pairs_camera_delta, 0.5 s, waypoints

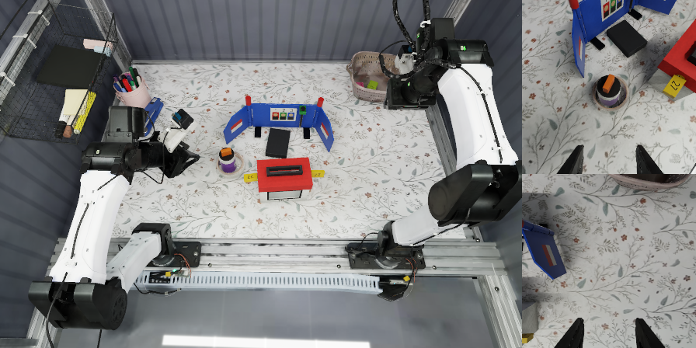R 342 -178 767, -2 10 99, 100 0 2, 39. L -181 -53 761, 52 -10 85, 69 64 -35, 40. Camera 840, -1 -47 -88

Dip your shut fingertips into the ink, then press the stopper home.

R: position x=+6 y=-3 z=-8 rotation rx=+2.6 ry=+2.1 rz=+1.4 grip=+1 | L: position x=+0 y=+0 z=+0 rotation rx=+0.0 ry=-0.1 rz=+0.0 grip=+1
